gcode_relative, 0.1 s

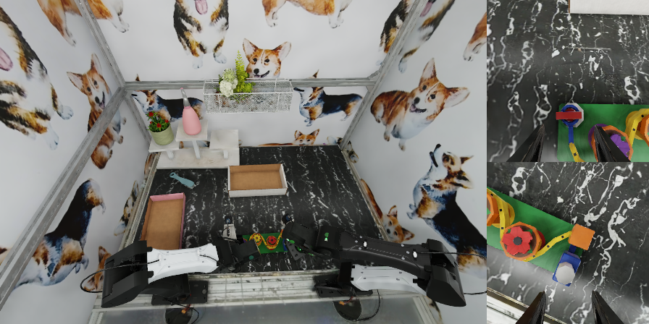R 139 -125 84, 35 16 -92, 45 -89 2, 44. L 170 119 84, 68 2 -74, 3 -100 0, 48. Camera -121 78 895, 65 -3 -76, -4 -100 0

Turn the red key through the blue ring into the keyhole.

T1 G91 G1 X1.5 Y1.1 Z-5.3 A-0.2 B0.0 C-0.1 S42.7
T2 G91 G1 X2.7 Y0.1 Z-5.7 A0.2 B0.1 C0.0 S48.5
